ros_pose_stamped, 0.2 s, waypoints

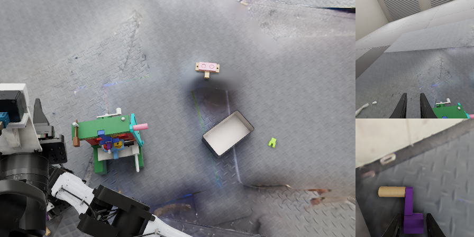R 284 344 17, -35 63 -70, 85 52 4, 36. L 380 115 524, 98 -2 -20, -9 -94 -32, 20. Camera 165 -64 875, 34 -10 -93, -29 -96 0
right_pose: {position: {x: 0.2841, y: 0.3441, z: 0.0171}, orientation: {x: -0.445, y: -0.806, z: -0.205, w: 0.331}}
right_gripper: {position: 0.0357}
left_pose: {position: {x: 0.3801, y: 0.1153, z: 0.5245}, orientation: {x: -0.763, y: 0.139, z: -0.624, w: 0.097}}
left_gripper: {position: 0.0198}

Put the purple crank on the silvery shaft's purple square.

right_pose: {position: {x: 0.2849, y: 0.3432, z: 0.0153}, orientation: {x: -0.452, y: -0.805, z: -0.204, w: 0.325}}
right_gripper: {position: 0.0359}
left_pose: {position: {x: 0.3801, y: 0.1153, z: 0.5244}, orientation: {x: -0.763, y: 0.139, z: -0.623, w: 0.097}}
left_gripper: {position: 0.0206}
